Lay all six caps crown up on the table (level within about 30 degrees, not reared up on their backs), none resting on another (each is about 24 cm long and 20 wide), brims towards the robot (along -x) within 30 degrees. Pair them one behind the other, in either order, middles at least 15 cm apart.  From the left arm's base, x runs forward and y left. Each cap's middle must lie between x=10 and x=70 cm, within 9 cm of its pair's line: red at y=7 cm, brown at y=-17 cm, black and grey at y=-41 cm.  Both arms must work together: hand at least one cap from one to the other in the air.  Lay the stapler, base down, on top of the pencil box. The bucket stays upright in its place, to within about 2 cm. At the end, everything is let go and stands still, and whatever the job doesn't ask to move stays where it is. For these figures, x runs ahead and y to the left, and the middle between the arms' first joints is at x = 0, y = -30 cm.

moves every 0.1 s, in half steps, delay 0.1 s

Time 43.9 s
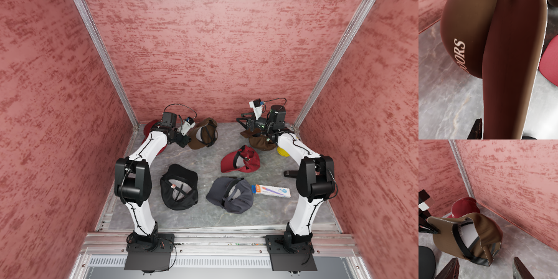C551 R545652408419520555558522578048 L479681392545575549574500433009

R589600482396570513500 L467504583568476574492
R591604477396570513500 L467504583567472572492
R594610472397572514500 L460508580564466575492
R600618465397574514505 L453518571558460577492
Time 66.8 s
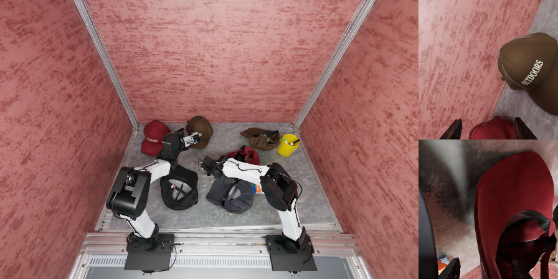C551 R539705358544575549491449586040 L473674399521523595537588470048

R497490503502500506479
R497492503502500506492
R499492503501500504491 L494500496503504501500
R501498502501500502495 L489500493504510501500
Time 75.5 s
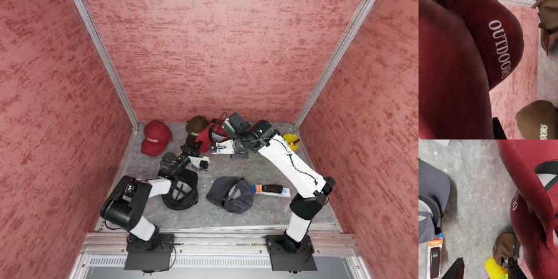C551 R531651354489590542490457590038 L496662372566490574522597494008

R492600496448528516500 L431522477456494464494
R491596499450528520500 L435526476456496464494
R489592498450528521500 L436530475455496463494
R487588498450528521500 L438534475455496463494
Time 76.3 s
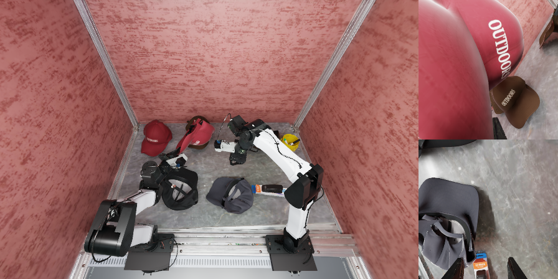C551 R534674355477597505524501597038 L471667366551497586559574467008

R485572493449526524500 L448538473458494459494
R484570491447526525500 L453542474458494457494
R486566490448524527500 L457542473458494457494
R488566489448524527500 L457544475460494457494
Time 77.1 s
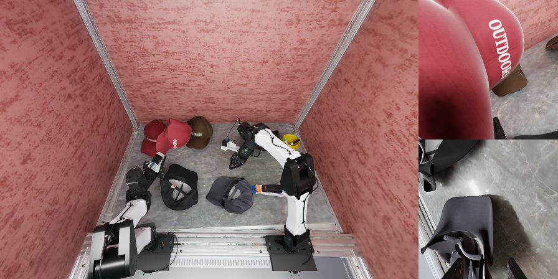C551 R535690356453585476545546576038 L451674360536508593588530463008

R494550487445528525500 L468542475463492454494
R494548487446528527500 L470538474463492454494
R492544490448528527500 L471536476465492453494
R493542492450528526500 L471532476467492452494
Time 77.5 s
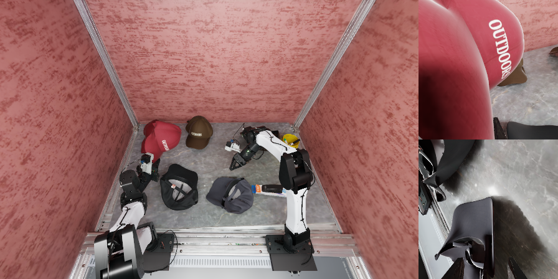C551 R536696356440573467549566557038 L443678358530515594595504469008

R490536491453526525500 L473528478468492452494
R489534491457524523500 L474522479470492451494
R486530490464520519500 L476514481473492452494
R484530491468516517500 L475506483475492453494
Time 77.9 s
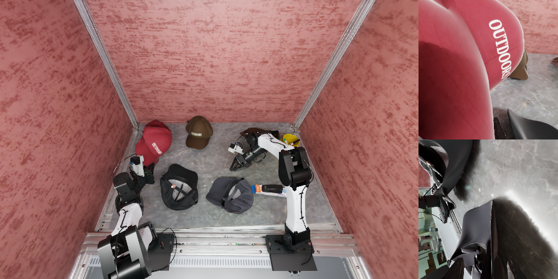C551 R537701356429561465548579539038 L436683354524523594595477481008

R483528489471512514500 L477500483479492452494
R482530489473512514500 L477498483479490452494
R482528485476508510500 L480500479481490452494
R484526484479506507500 L481498481481490452494
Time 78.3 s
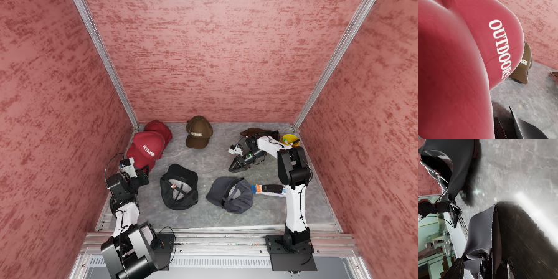C551 R535703356424555465546583530038 L430684352520528594590456494008

R485522486483504506500 L483498481483490451494
R489520487485502505500 L483496481483490451494
R491518486484500503500 L483498481485490450494
R491516486486500503500 L485500480485490450494
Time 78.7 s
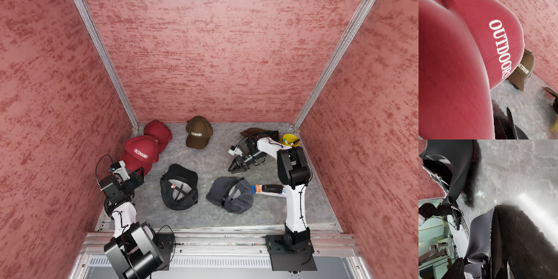C551 R534704356422553466546585526038 L423685349515533593575434511008

R493516486486500503500 L486508479486490448494
R493516486486500503500 L486516479486490448494
R494516487488498502500 L492540484488494453494
R495512487490498501500 L498560488493498462494
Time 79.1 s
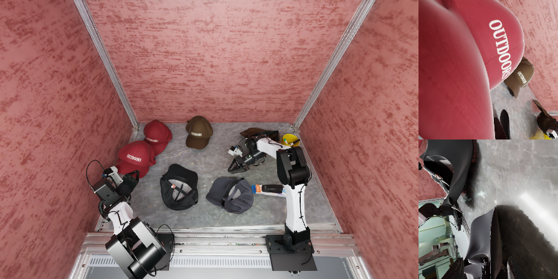C551 R534705356422551465545586524038 L418688346512537592555420525008

R496504489494498502500 L504560492497502473494
R497496492 L510566486495504487494
R501494496 L507560483495508498494
R501496497 L507550485494508502494
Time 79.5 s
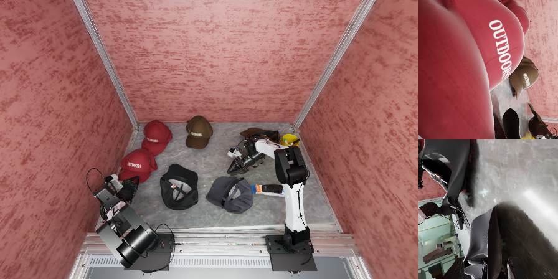C551 R533706355421549463544587521038 L416698344514540591541414531008

L507574472482506504521
L509598459472504503521
L509594459470502500516
L510566461477504502511
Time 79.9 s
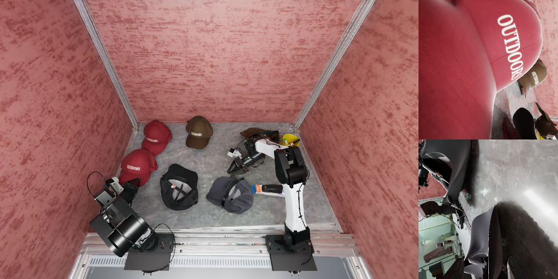C551 R533706354421549462544587521038 L415706342514544589543417535027

L510544463484508503511
L506528439488508502508
L505518422491508499500
L512506430494510496500
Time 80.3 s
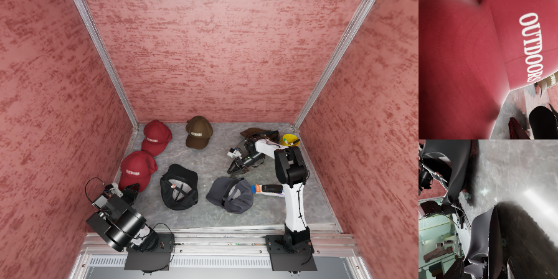C551 R533706354421549462544587521038 L412712335509552585544421543039

L528476459501518496500
L541458477502520495500
L542450486504518494500
L540456486506514492500
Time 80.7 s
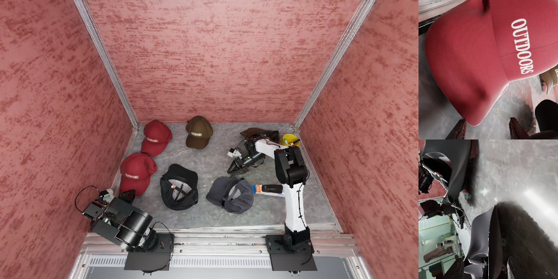C551 R533706354421549462544587521038 L410711328508555583546424546040

L538466489504512488500
L537474491504510486500
L532474495505508490511
L529472498506506492511
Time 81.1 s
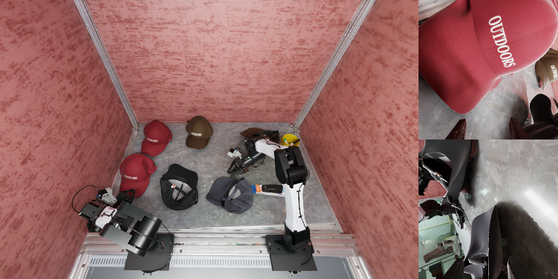C551 R533706354421549462544587521038 L412706326509555583548425545042

L525470500504506494506
L524470502505504496500
L522474503504504494500
L522484501501504491500
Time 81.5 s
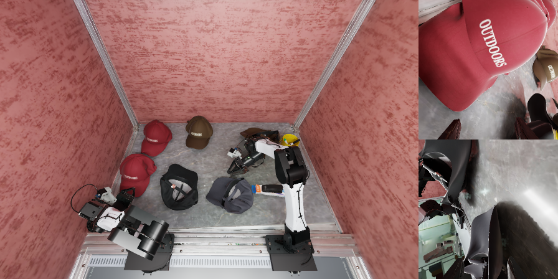C551 R533706354421549462544587521038 L412702326507554584550425544050

L523492500501506489500
L522496501501506489500
L519494500501506489500
L519494500501506491500
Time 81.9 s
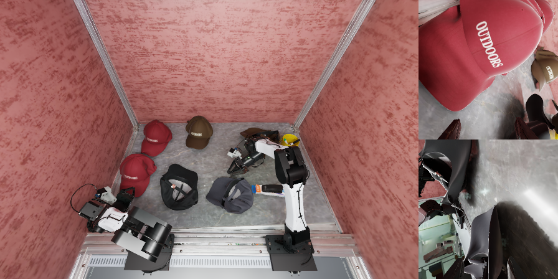C551 R533706354421549462544587521038 L412701326506554584550425544051

L519494500501506491500
L519496500502506493500
L515496501502506495500
L511496502503504497500
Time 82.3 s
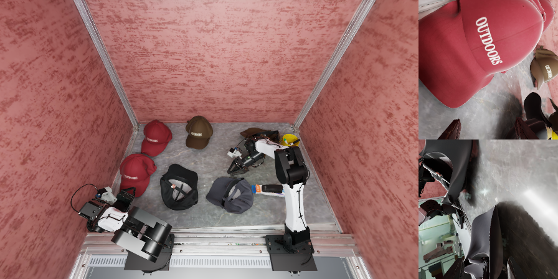C551 R533706354421549462544587521038 L413701326508554584548424545051

L507496502
L503496501
hold
hold
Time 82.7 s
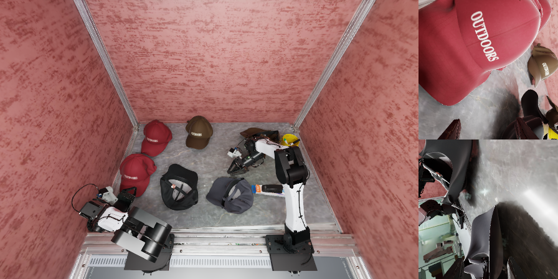C551 R533706354421549462544587521038 L415701326511553584547423543051

hold
hold
L496500501498502505490
L493500505495504510490
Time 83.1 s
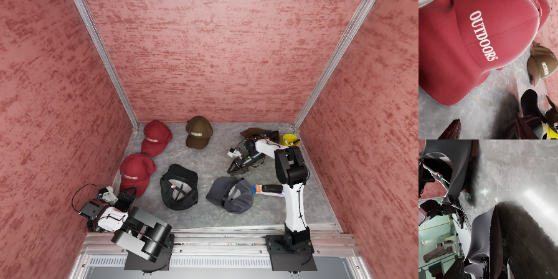C551 R533706354421549462544587521038 L415701326511553584547423542049

L485498512491508522492
L476498517486512532500
L464498523481512543490
L452498527479510550491
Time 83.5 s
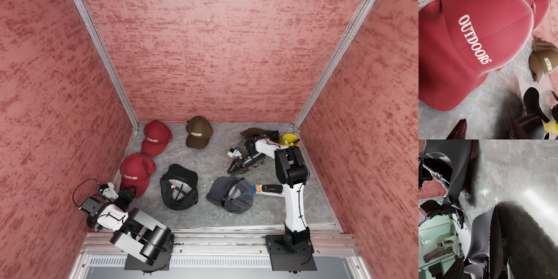C551 R533706354421549462544587521038 L415699329512556582557428540037

L446502534477508550479
L438506536475504551483
L432506541474500553478
L426504543475496557486
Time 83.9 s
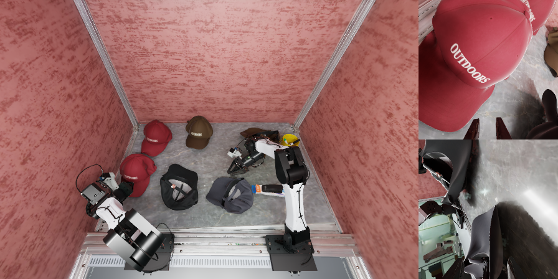C551 R533706354421549462544587521038 L410697335506564576575446539009

L424504543476494559500
L423504539476492559500
L424502537477494561500
L427498534479494560500
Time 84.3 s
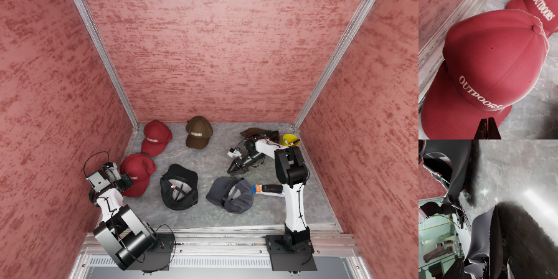C551 R533706354421549462544587521038 L405698342495571570586467540000

L430494531481496562500
L433492532481498562500
L435492533481500562500
L436492535481502562500
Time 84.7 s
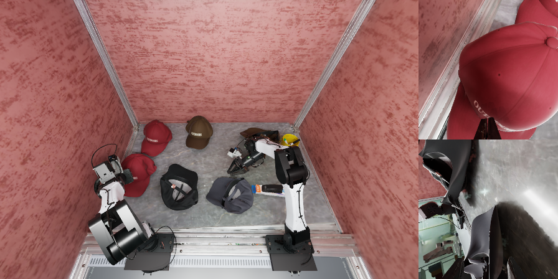C551 R533706354421549462544587521038 L399698347479574564592494538000

L435498537483500561500
L433504540484500558500
L437514539489498548500
L440518534493496541500
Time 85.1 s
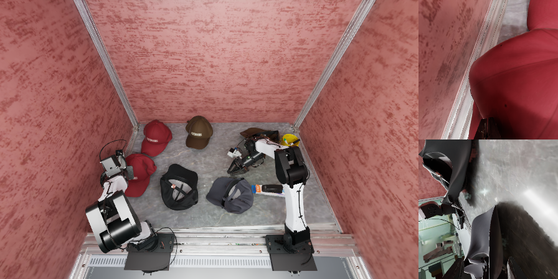C551 R533706354421549462544587521038 L394700354464573558593522529000

L448512527498494530500
L458506521502494523500
L467496516503492516500
L474492511505492513500
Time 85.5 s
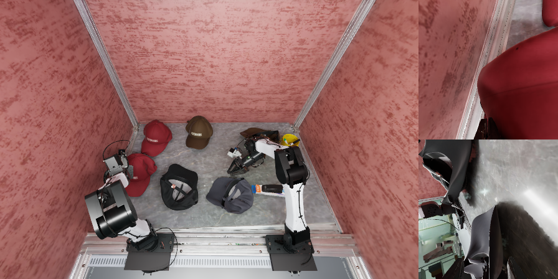C551 R533706354421549462544587521038 L389704357458571556591533527000

L486492507504492511500
L496494506503492509500
L510498503503492508500
L518498498502490506500
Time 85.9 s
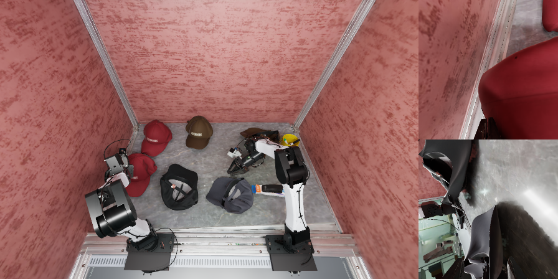C551 R533706354421549462544587521038 L390704359457569557590535526000

L523500494502490506500
L528502488501488504500
L527504486501488504500
L526504485501486502500
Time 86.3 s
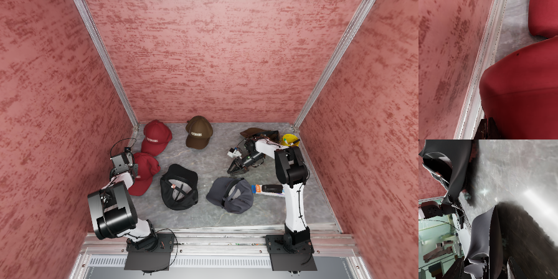C551 R533706354421549462544587521038 L395703360457568559590536525000

L519506483501486502500
L512506481501486502500
L504508480501484502500
L497510480498486501500
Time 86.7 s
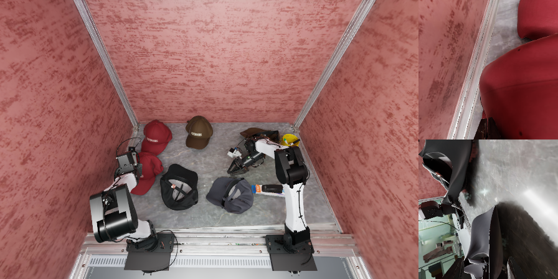C551 R533706354421549462544587521038 L400702361456568559590536525000

L493502479498486501500
L491494475499488503500
L492472471501488502514
L493452468501488504506
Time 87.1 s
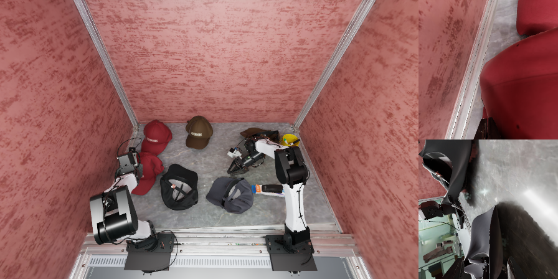C551 R533706354421549462544587521038 L401702359456569558590536525002

L496440465501488502514
L498432465501490502509
L502440468501490502539
L503454467498492501532
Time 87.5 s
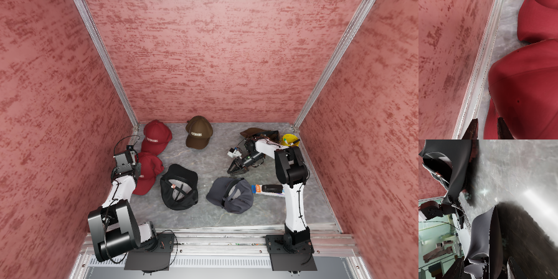C551 R533706354421549462544587521038 L402692356456567560589536526024

L499474473496494499518
L497486480496496499500
L494492487
L493494492
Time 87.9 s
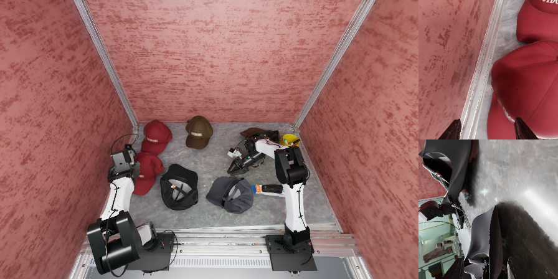C551 R533706354421549462544587521038 L404687353456568559590536525050

L490492495
L489488498503494503500
L487488498504494505500
L487486500504494505500
